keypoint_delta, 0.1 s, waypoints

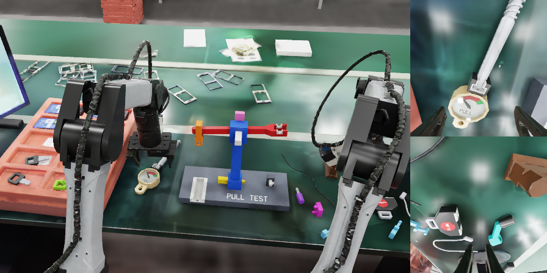R 412 645 642, 25 97 3, 4 -4 100, 16. L -137 681 694, 2 100 6, 100 -2 -5, 82. Camera 730, 0 64 76, 100 0 0

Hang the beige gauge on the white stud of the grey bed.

R500500500500500495500500504 L493490491502501503493500489
